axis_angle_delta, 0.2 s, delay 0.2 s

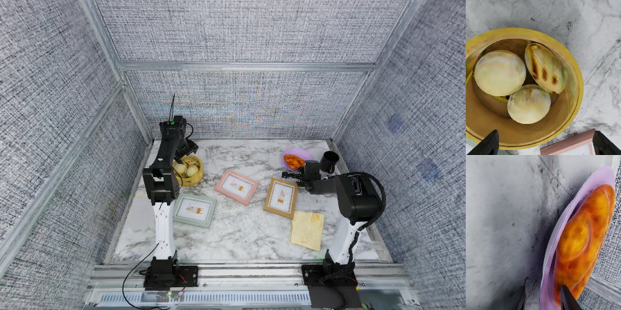R 479 -304 26, 77 -7 -64, 64 -5 77, 33. L 504 294 132, 19 -6 -98, 69 -70 18, 78. Camera -125 71 886, 65 -1 -76, -1 -100 0

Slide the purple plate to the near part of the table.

right position: 0.1 -0.1 -0.3; rotation: 0.68 0.73 -0.07 0.5; gripper: 0.0
left position: -1.9 -0.5 -1.7; rotation: -0.06 0.95 0.30 8.5; gripper: 7.8
